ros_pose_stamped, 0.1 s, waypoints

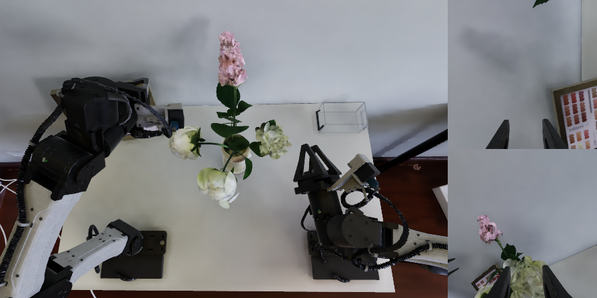R 187 -162 325, 99 16 5, 15 -69 -71, 35. L 307 190 385, 83 -20 -52, -50 15 -86, 35. Camera -4 -2 910, 32 4 -95, 0 -100 -4
right_pose: {position: {x: 0.1868, y: -0.1622, z: 0.3251}, orientation: {x: -0.656, y: 0.212, z: -0.644, w: 0.331}}
right_gripper: {position: 0.0348}
left_pose: {position: {x: 0.3073, y: 0.1898, z: 0.3850}, orientation: {x: -0.530, y: 0.691, z: -0.382, w: 0.309}}
left_gripper: {position: 0.0347}

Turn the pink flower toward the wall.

right_pose: {position: {x: 0.1868, y: -0.1617, z: 0.3243}, orientation: {x: -0.658, y: 0.210, z: -0.643, w: 0.330}}
right_gripper: {position: 0.0358}
left_pose: {position: {x: 0.3053, y: 0.1857, z: 0.3896}, orientation: {x: -0.518, y: 0.695, z: -0.398, w: 0.301}}
left_gripper: {position: 0.0362}
